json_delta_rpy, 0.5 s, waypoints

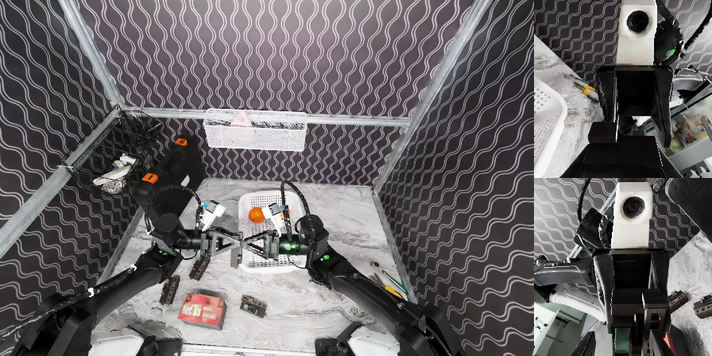R 222 0 299, 6 100 -4, 63 -7 -77, 42. L 232 33 289, -6 -100 1, -64 4 77, 41. Camera -74 -43 884, 68 -2 -73, -1 -100 1

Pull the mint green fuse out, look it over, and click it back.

{"right": {"position": {"x": 0.6, "y": 1.0, "z": -0.9}, "rotation": {"roll": -0.5, "pitch": 0.1, "yaw": -0.5}, "grip": 0.00}, "left": {"position": {"x": 0.2, "y": -0.1, "z": 0.0}, "rotation": {"roll": 0.0, "pitch": -0.1, "yaw": -0.1}, "grip": 0.00}}
